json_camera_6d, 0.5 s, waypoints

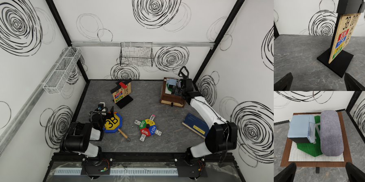R 332 -5 886, 15 -16 98, 97 19 -12, 87. L -236 130 910, 11 -64 76, 99 4 -11, 94. Camera 894, 1 -64 -77
{"right": {"position": [0.332, -0.005, 0.886], "rotation": [0.169, -0.968, -0.184, 0.974, 0.193, -0.120], "gripper": 0.087}, "left": {"position": [-0.236, 0.130, 0.910], "rotation": [-0.039, -0.764, -0.644, 0.994, 0.038, -0.106], "gripper": 0.094}}

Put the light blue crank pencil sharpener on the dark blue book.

{"right": {"position": [0.295, -0.074, 0.921], "rotation": [0.192, -0.981, 0.019, 0.972, 0.188, -0.143], "gripper": 0.086}, "left": {"position": [-0.236, 0.130, 0.910], "rotation": [-0.039, -0.764, -0.644, 0.994, 0.038, -0.106], "gripper": 0.094}}
